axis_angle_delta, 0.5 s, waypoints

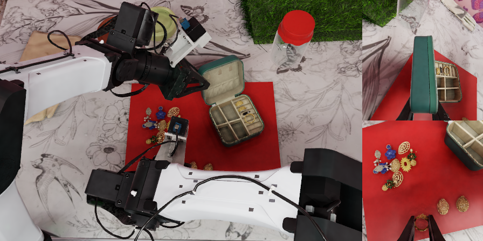R 182 60 50, 56 -8 -82, -24 -97 -6, 20. L 350 4 90, 9 -79 -60, -85 -38 38, 23. Camera -1 4 720, 39 6 -92, 2 -100 -6

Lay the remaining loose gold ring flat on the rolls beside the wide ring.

right position: 2.0 -4.8 2.6; rotation: 0.04 -0.06 1.00 19.1; gripper: 1.7
left rotation: -0.16 -0.99 0.00 0.1; gripper: 1.1
